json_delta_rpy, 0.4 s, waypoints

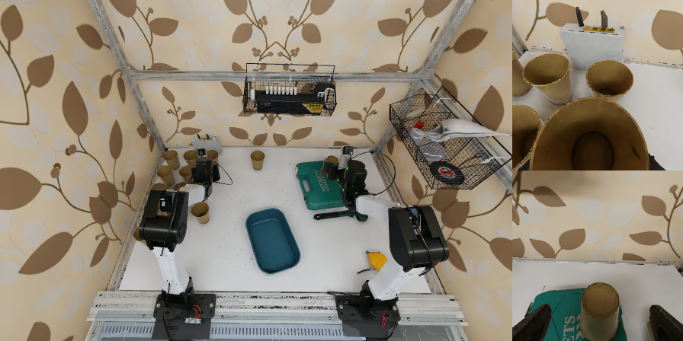R 508 -266 175, 97 0 -25, 0 -100 0, 93. L 524 297 97, 84 18 -51, 20 -98 0, 66. Camera -118 63 883, 63 1 -78, 1 -100 0

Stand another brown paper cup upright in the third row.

{"right": {"position": {"x": 14.0, "y": 2.1, "z": -8.0}, "rotation": {"roll": -0.1, "pitch": 0.3, "yaw": 0.3}, "grip": 1.00}, "left": {"position": {"x": 2.0, "y": -4.0, "z": -6.0}, "rotation": {"roll": -0.9, "pitch": -4.2, "yaw": 0.1}, "grip": 0.58}}
